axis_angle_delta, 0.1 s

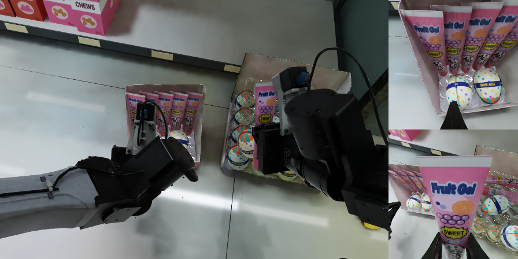R 244 -163 234, 71 21 -67, 20 -98 -8, 28. L 283 39 102, 78 -5 -62, -9 -100 -3, 0. Camera -29 11 700, 51 -10 -86, -4 -99 10

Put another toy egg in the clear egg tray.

right position: 0.0 0.0 0.0; gripper: 2.3
left position: 0.0 -0.2 -0.3; rotation: -0.05 0.31 0.95 1.3; gripper: 4.0
